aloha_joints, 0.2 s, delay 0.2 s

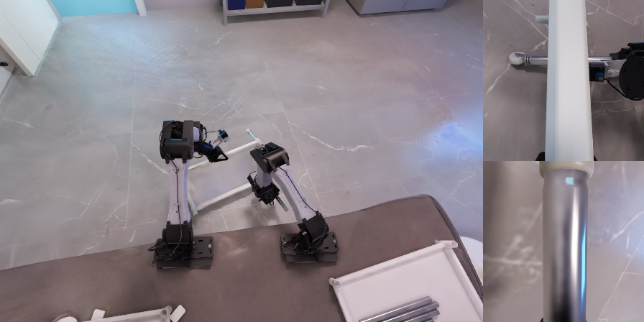R joints 25 166 68 11 36 -12, 328 -174 95, 29 -50 -81, 48 -65 58, 18. L joints -2 146 90 -28 46 55, 441 83 303, 5 -72 -69, -87 -37 32, 24. Camera -200 37 1266, 54 -3 -84, -5 -100 0
[-0.034, 2.546, 1.575, -0.495, 0.803, 0.958, 0.25, 0.442, 2.899, 1.196, 0.196, 0.621, -0.201, 0.19]

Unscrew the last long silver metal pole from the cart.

[-0.034, 2.556, 1.561, -0.441, 0.789, 0.941, 0.00, 0.544, 2.987, 1.237, 0.260, 0.876, -0.229, 0.43]
